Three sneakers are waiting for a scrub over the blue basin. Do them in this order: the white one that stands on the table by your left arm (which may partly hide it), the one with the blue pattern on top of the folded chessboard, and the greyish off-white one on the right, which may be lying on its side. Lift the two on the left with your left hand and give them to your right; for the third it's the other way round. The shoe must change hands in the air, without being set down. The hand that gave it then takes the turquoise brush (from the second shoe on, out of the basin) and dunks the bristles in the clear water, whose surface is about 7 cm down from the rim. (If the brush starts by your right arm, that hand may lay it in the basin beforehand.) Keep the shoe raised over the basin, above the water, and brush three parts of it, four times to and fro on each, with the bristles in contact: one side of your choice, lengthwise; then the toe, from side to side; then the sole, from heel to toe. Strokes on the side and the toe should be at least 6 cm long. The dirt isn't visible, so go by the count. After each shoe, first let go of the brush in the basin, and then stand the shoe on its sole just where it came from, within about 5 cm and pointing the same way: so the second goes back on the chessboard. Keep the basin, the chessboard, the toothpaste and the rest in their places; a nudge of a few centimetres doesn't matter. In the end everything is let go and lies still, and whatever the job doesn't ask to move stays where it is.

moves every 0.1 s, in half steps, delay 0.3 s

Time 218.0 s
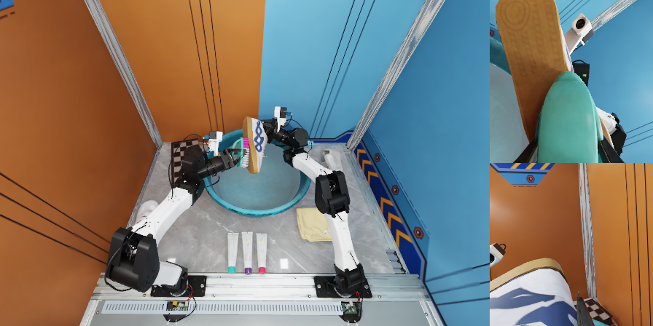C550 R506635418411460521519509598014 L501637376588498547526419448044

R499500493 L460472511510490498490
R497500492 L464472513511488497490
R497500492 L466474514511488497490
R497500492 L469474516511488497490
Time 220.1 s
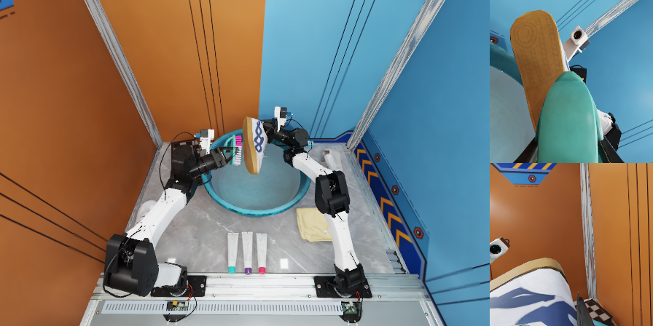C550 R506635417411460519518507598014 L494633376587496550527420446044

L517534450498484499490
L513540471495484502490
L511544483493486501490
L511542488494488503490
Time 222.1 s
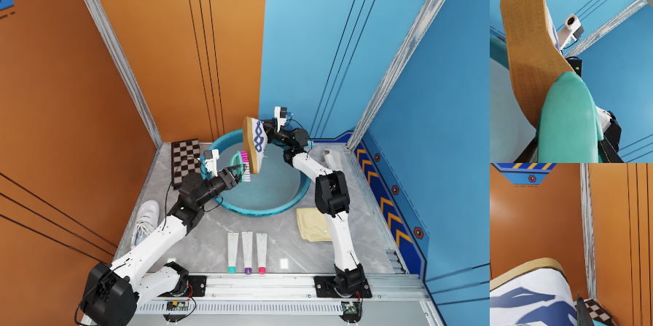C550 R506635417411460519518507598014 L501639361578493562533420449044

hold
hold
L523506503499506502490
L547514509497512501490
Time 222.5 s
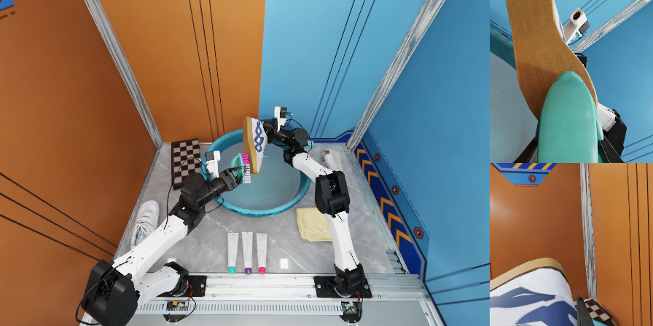C550 R506635417411460519518507598014 L501640361579494562534420450044

L536506539495518502490
L512488565494520503490
R484500492 L499486567491524504490
R470498480504494500490 L488486571491518504490
R474498480504494500490 L489488569491516504490
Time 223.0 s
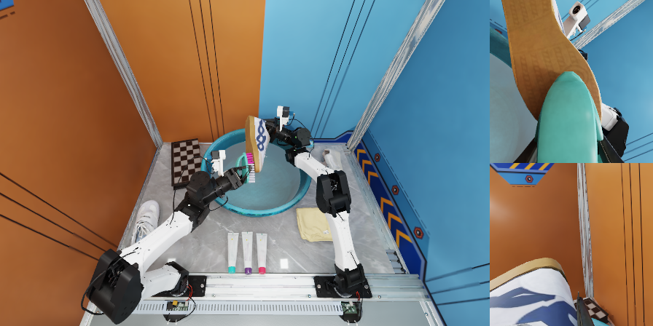C550 R510635420411460523521509597014 L506641365582495557531421448044

R483498485504496500490 L492490568492512503490
R486498484504494500490 L490492576492506503490
R488500485505494498490 L490494580492504503490
R489500486505494498490 L491494579492502503490
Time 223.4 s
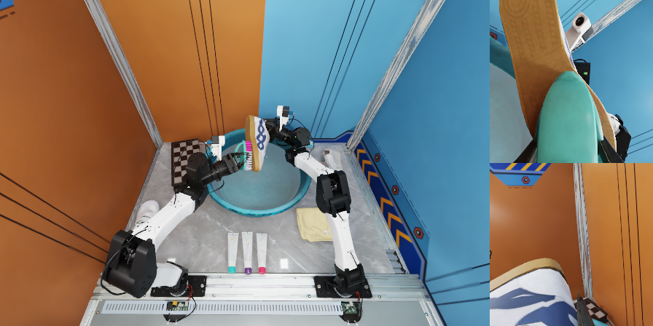C550 R508635420411459523521509597014 L503637378585496552529421447044

R491502486504494497490 L491496583490502502490
R494502490 L491496583490502502490
R497502494 L492498581490500502490
R500502496 L489494582493498501490
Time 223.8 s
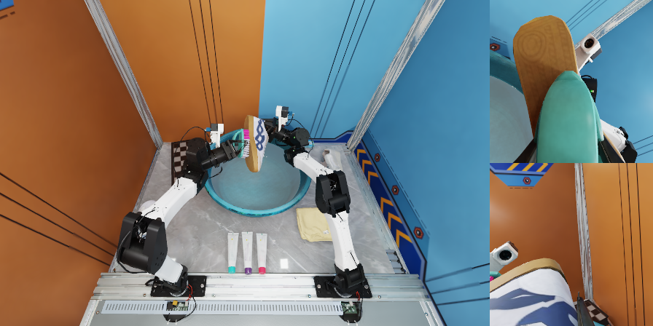C550 R507635419411459522520508598014 L501635390586496551529421446044

L486490583496496500490
L486486579
R503500504 L500500527496494500490
R506500505 L514514473496494500490
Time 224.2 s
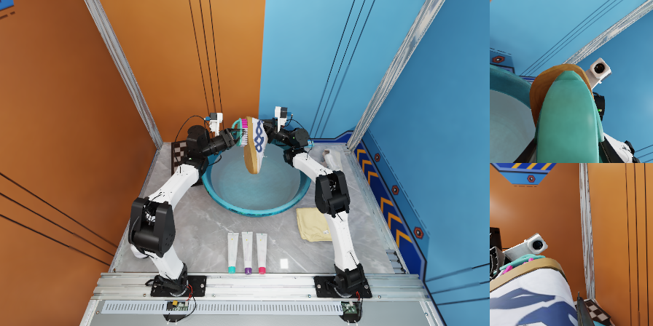C550 R506635417411459520519506598014 L500632402585496552529421446044

R509500509 L519522442496494500490
R511496513496506503490 L523524422494496499490
R512494520495510506490 L527522408496502500490
R514494525492512507490 L530520407496508500490
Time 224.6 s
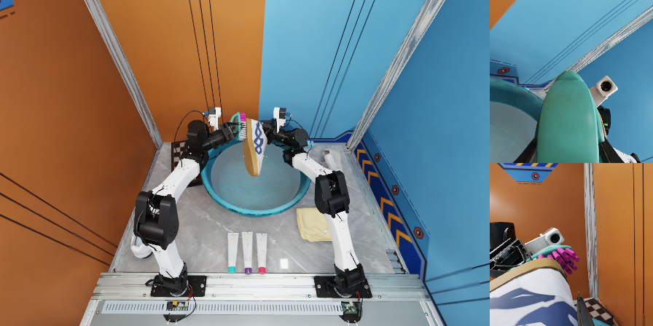C550 R504636415409461515514504599014 L498632405582495557532421447044

R514494525492512507490 L530514403496510500490
R514496525493512505490 L529514400497510501490
R511498522493510505490 L527514404497508501490
R509500518494508503490 L524512402500504500490
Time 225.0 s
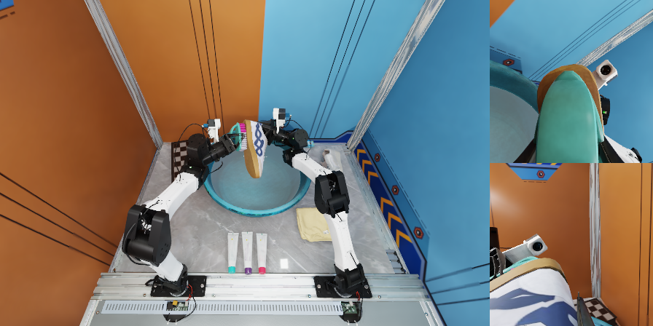C550 R504635414409461514514504599014 L499636394580495560533421449044

R507500513497506501490 L521512403500500500490
R505502507 L518514408500498500490
R503502504 L525516412
L530520416
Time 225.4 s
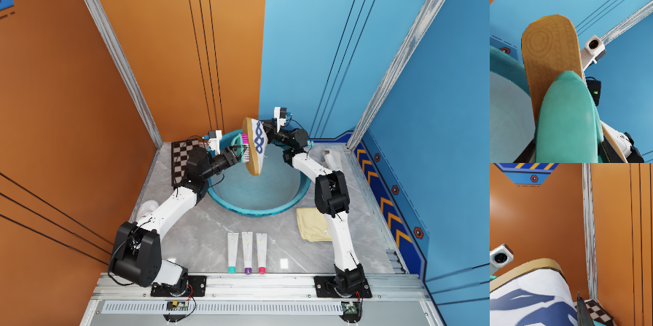C550 R505635417411459519518507598014 L501638379579495561534420450044

R500502496 L532524420
R500502496 L522514471495516502490
R500500496 L510504523491528504490
R500500496 L506500550488534505490
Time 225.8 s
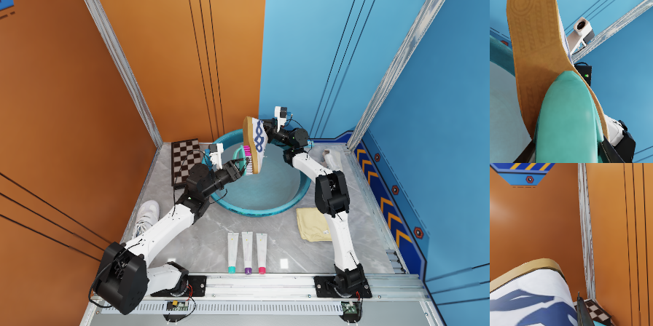C550 R506635418411459520519508598014 L504640367577494563535421450044

R494500490 L503496564488528505490
R480500474505490498490 L496494565488520505490
R475500467506486497490 L492492563489514503490
R474500464506484497490 L492492572489508503490
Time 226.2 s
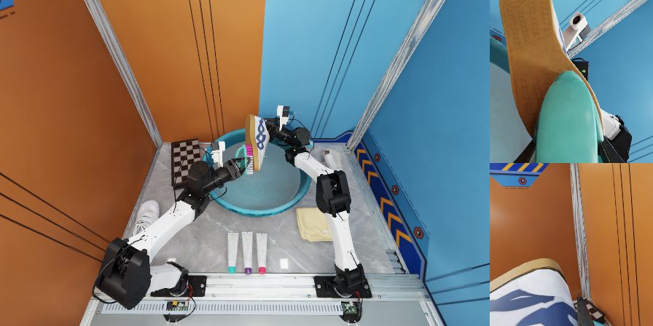C550 R509635422413459526524510596014 L504639372583495555530421447044

R476500467506486497490 L490494576490506502490
R482500473506488497490 L492494577490504502490
R490500481504490497490 L490498580490504502490
R495500488504494497490 L492498581490504502490
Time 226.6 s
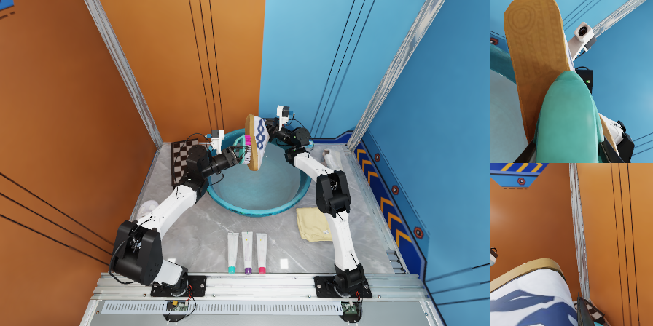C550 R508635420412459524523509597014 L503636384585496552529421447044

R498500495 L492500577490504502490
L488496579490500502490
L486490579493498501490
L486486579496496500490
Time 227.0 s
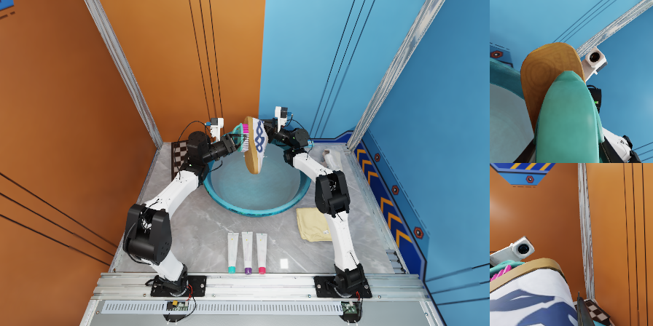C550 R506635418411459520519507598014 L501633397585496552529421446044

R503500506 L499500524496496500490
R505500507 L512514472496496500490
R506498510 L517520441496494498490
R508496511496504503490 L519520420
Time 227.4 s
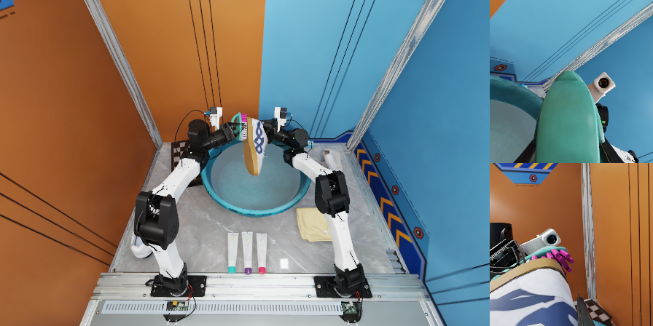C550 R505635416410460518517506598014 L499630408585495553530422446044

R511494517495508504490 L525514409
R513494523495510506490 L527510408497506501490
R512494524495512506490 L527508404497508501490
R511494522493510505490 L526508401500508500490
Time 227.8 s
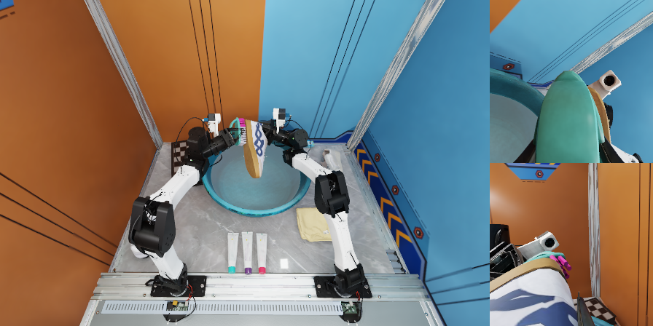C550 R504636414409462514514504599014 L498635400580496559533421449044

R510496519494508503490 L524510406498506499490
R508498515496506503490 L519510406500502500490
R506498510 L517510405503498499490
R505500507 L515510411503496499490
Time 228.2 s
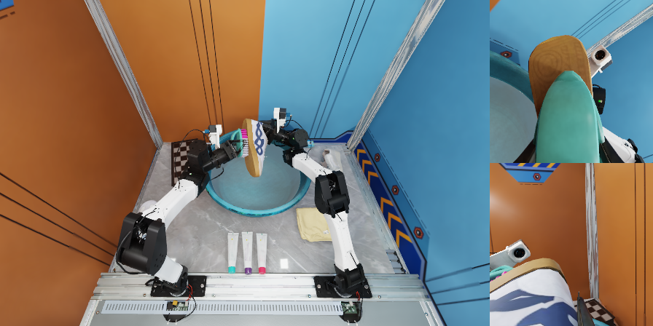C550 R505635416410460517516506599014 L501637386581496559533420450044

R503502504 L517510419503494499490
L516508434503494499490
L516512443501494498490
R499504497 L513512453
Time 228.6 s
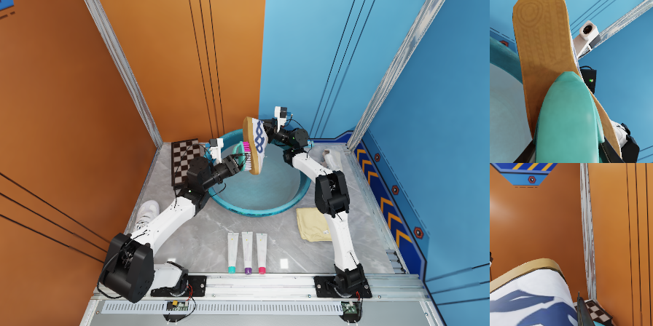C550 R506635417411459520518508598014 L503639372579495561534421449044

R499504497 L511510461500498500490
L501504471
L493500478
L488498485497506501490
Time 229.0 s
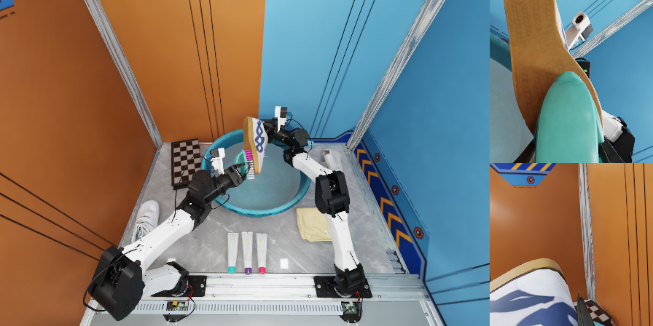C550 R506635418411459520519508598014 L505641365576493564535421450044

R498504495 L484498487496506503490
R498504495 L484500487495508502490
R498504495 L479500489495506502490
R498504495 L483502489495506502490
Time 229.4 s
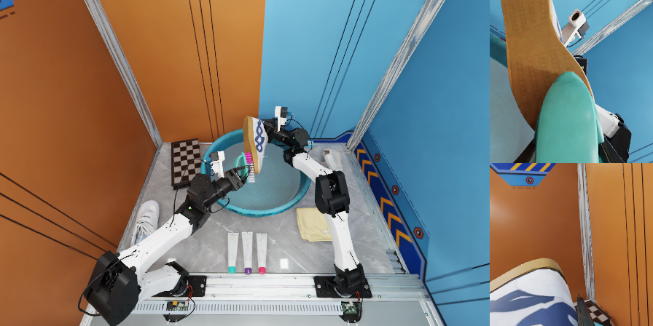C550 R506635418411459521519508598014 L505640362577492563535422448044

R498502495 L491504491495506502490
R498504495 L497508492495506502490
R498502495 L497508494495504502490
R498502495 L496508495495504502490
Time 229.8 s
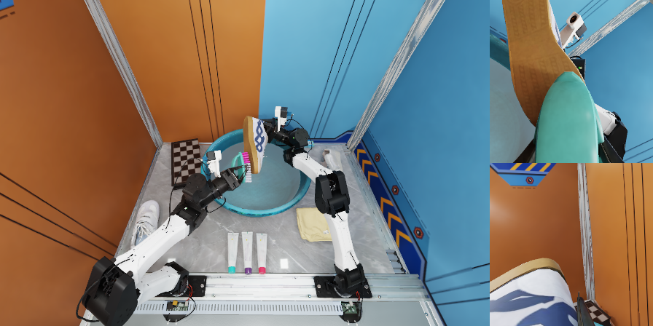C550 R506635418411459521519508598014 L502639361578492562534422448044

R499502497 L495508497495502502490
L496506495
L497502496
hold
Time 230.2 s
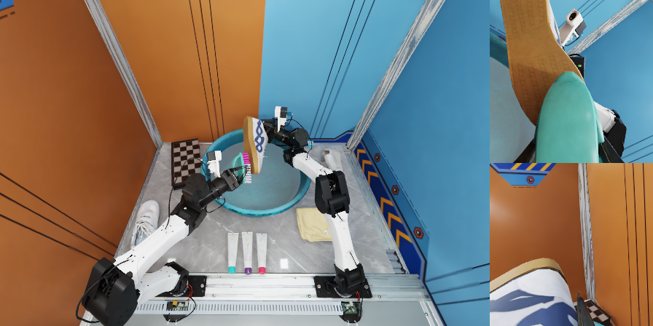C550 R506635418411459520519507598014 L502640361579493562534422448044

hold
hold
hold
hold
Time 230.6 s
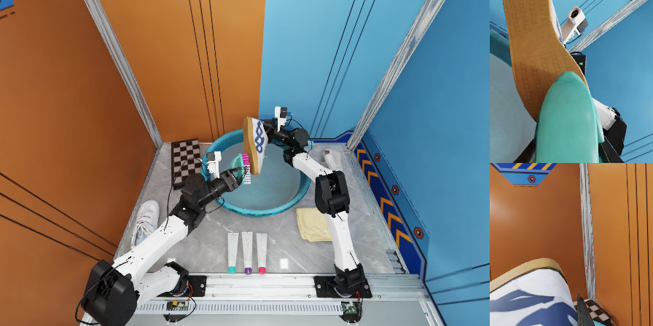C550 R506635417411459519518507598014 L502640360579494561534421449044

L528508508502504501490
L555520515507510504490
L555520515507510504490
L533498540507514504490
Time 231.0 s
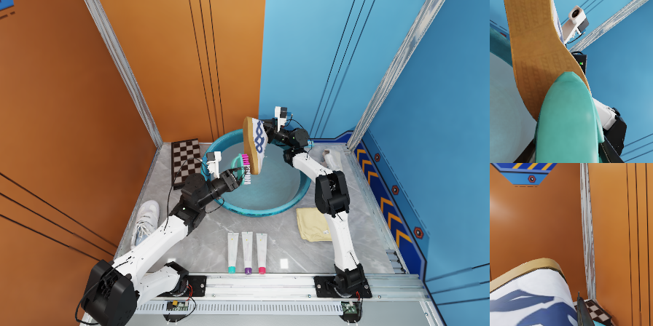C550 R506635417411459519518507598014 L502640361579495561534421449044

R491498495 L510480559503518504490
R484496492 L504476565502522505490
R476498485 L497478575499518506490
R482498486 L496482568499516506490
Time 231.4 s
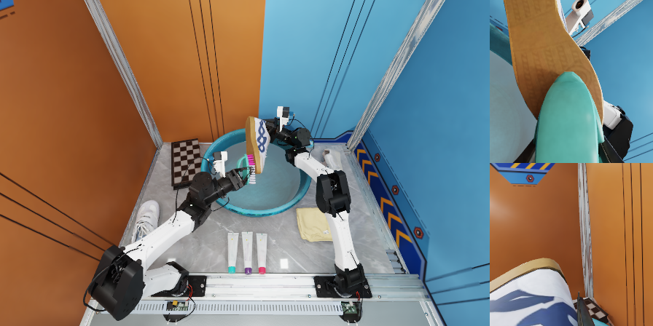C550 R509635419411460522520508598014 L507643365582495556532421447044

R488498489 L500500500500500500490
R493498492 L500500500500500500490
R491498491 L502512474
L509504482
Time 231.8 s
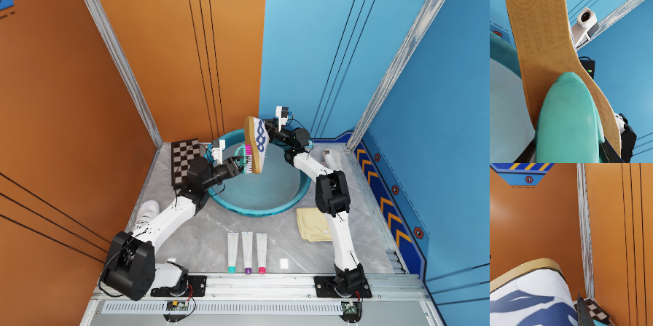C550 R507635419411459521520508598014 L503640376584497555531421448044

R510500507 L513504489
R512500508 L514502491
R512500508 L514502491
R512500508 L514502491
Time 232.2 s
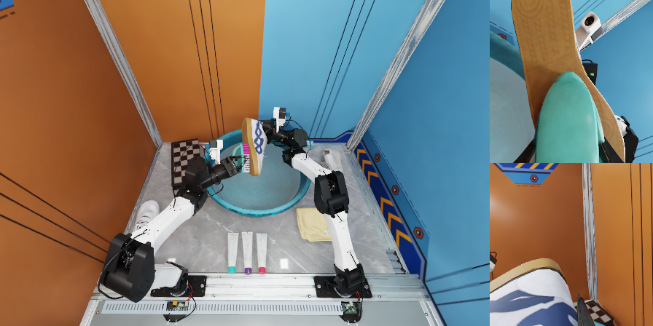C550 R504635416410459518517506598014 L502641374582497557533421449044

R508500506 L501500489
R504500505 L489498487
R503500504 L489496487
R503500504 L482492491
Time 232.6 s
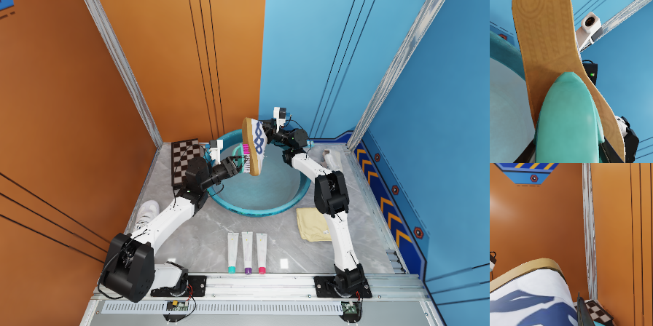C550 R505635416410459518517506598014 L502642374582497557533420449044

R503500504 L478492495
R503500504 L471494499
R503500504 L471494499
L474496498
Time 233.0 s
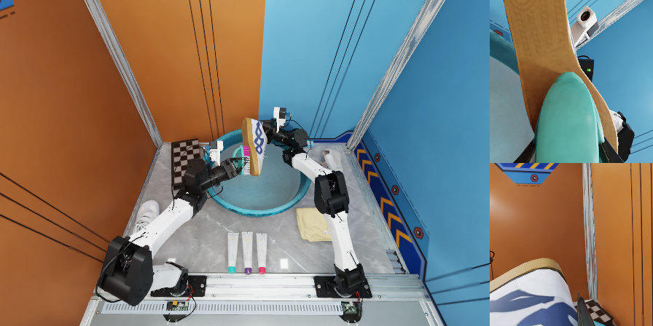C550 R505635416410459518517506598014 L501641371584497555531421448044

L476496499
L479496498
L482498500
L487498500
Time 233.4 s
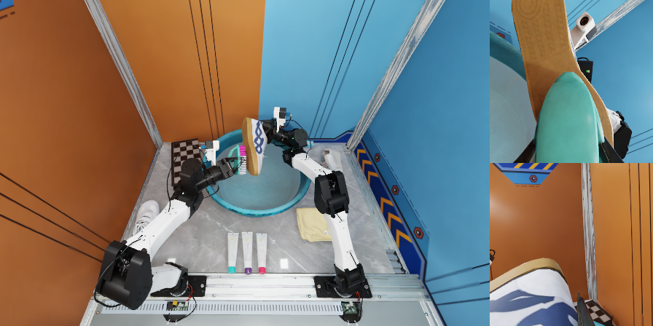C550 R505635417411459519518506598014 L498640371584497555531421447044

L488500501
L490500502
L489498503
L489498503
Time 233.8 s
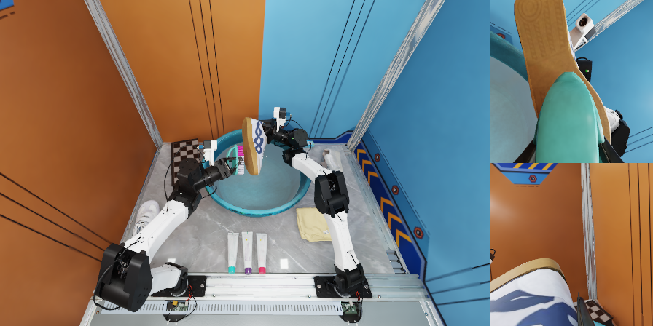C550 R505635417411459519518507598014 L497640370584497554531421447044

L492498503
L495498502
hold
hold
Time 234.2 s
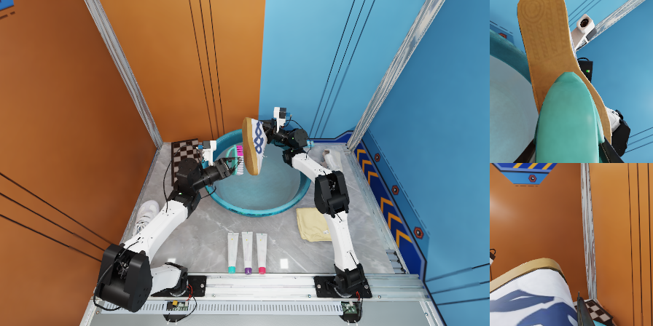C550 R505635417411459519518507598014 L496640371584497555531421448044

hold
hold
hold
R504498497499500497490 L487500500500500504490
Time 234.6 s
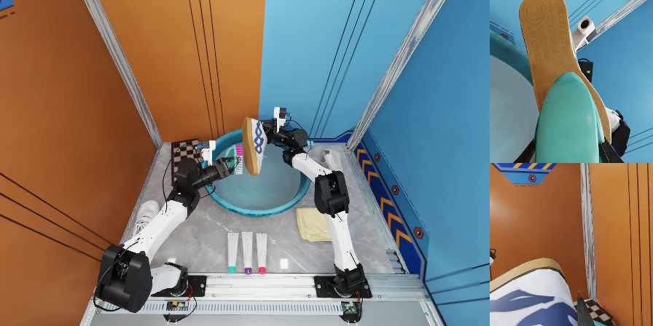C550 R505635417411459519518507598014 L496640371584497555531421448044

R508498497500502496490 L472500501500500509490
R526494493503508486490 L465520507501500525490
R544482485508512480490 L471536512502504539490
R556466475516516474490 L492554516503506551490
R555454468523516473490 L508570520502508557490
R548462464524514472490 L521594524498508560490
